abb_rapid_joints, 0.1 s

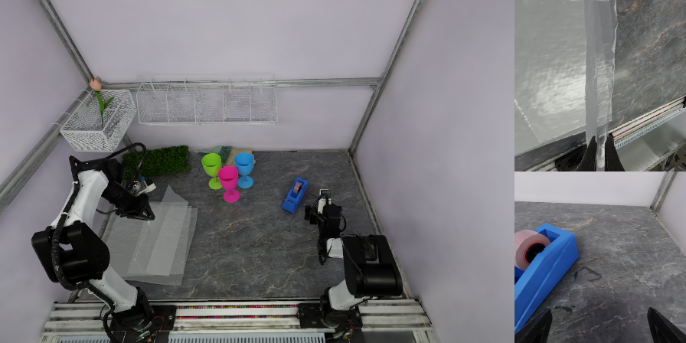R joints -2 89 20 44 4 -3, 380 -332 67, 91 -10 -41, -8 -99 7, 91. L joints 13 99 91 -93 22 23, 277 303 174, -8 -43 -90, -12 -89 43, 8. Camera -114 -67 887, 64 -1 -77, -1 -100 0
T_ROB_R: MoveAbsJ [-2.0,88.9,20.3,44.3,3.8,-2.7], vmax, fine, tool0;
T_ROB_R: g_MoveTo 91.0;
T_ROB_L: MoveAbsJ [13.2,99.2,91.3,-93.1,22.5,23.2], vmax, fine, tool0;
T_ROB_L: g_MoveTo 8.2;

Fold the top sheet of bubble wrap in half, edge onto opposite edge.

T_ROB_L: MoveAbsJ [20.6,106.7,92.8,-93.1,24.5,38.8], vmax, fine, tool0;
T_ROB_L: g_MoveTo 0.0;
